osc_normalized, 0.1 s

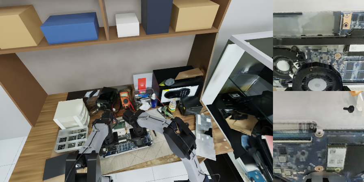R 274 58 29, -2 0 -100, 21 -98 0, 13. L 223 225 67, -1 1 -100, 20 -98 -1, 52. Camera -91 56 866, 69 0 -73, -3 -100 -3

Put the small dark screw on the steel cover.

[0.019, 0.001, 0.001, -0.002, -0.032, 0.000, 0.72, 0.000, 0.000, 0.000, 0.000, 0.000, 0.000, 0.08]
